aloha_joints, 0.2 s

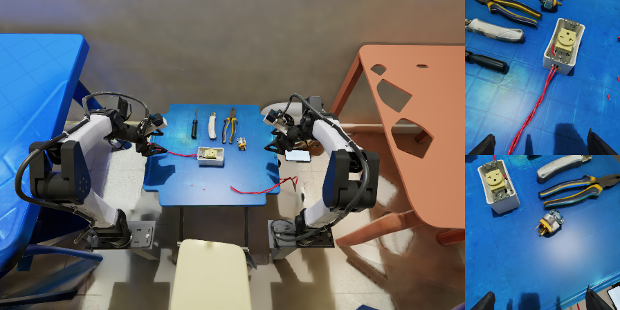R joints -1 88 59 -44 -40 -58, 317 -210 136, 25 64 -73, 90 -43 -7, 73. L joints 0 93 60 -45 45 68, 315 192 126, 16 -71 -69, -96 -27 6, 75. Camera -183 -48 906, 49 -2 -87, -1 -100 2
[-0.004, 1.620, 1.056, -0.792, 0.787, 1.178, 0.82, -0.025, 1.538, 1.031, -0.762, -0.697, -1.012, 0.79]

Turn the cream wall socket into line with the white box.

[0.028, 1.497, 1.106, -0.832, 0.712, 1.033, 0.82, -0.034, 1.506, 1.058, -0.776, -0.706, -1.031, 0.80]
